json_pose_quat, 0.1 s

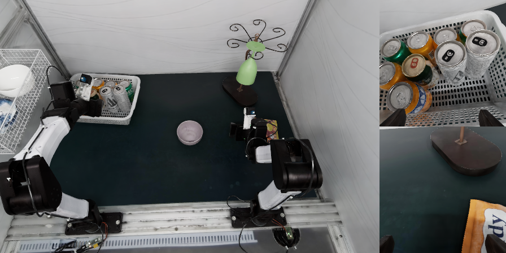R 383 -296 60, 87 8 -49, 4 -100 -8, 89. L 434 333 193, 78 -5 -62, -21 -96 -18, 74. Camera -151 -40 892, 54 -2 -84, -4 -100 0
{"right": {"position": [0.383, -0.296, 0.060], "rotation": [0.044, -0.863, 0.000, -0.503], "gripper": 0.089}, "left": {"position": [0.434, 0.333, 0.193], "rotation": [0.038, -0.890, 0.136, -0.433], "gripper": 0.074}}

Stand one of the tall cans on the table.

{"left": {"position": [0.442, 0.325, 0.195], "rotation": [0.019, -0.905, 0.245, -0.348]}}
